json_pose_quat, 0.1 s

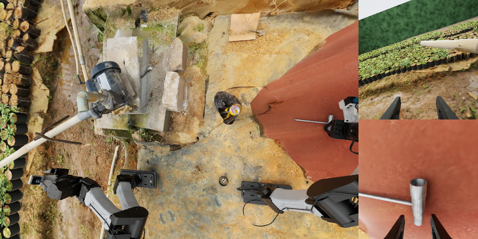R 272 -544 15, 3 22 -98, -12 -97 -22, 36. L 53 622 262, 2 100 0, 95 -2 -30, 49. Camera 303 -201 883, 1 30 -95, 0 -95 -30
{"right": {"position": [0.272, -0.544, 0.015], "rotation": [0.109, -0.992, 0.059, -0.011], "gripper": 0.036}, "left": {"position": [0.053, 0.622, 0.262], "rotation": [0.564, -0.576, -0.412, -0.425], "gripper": 0.049}}

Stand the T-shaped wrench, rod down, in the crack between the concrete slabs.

{"right": {"position": [0.273, -0.544, 0.008], "rotation": [0.107, -0.992, 0.059, -0.016]}, "left": {"gripper": 0.050}}
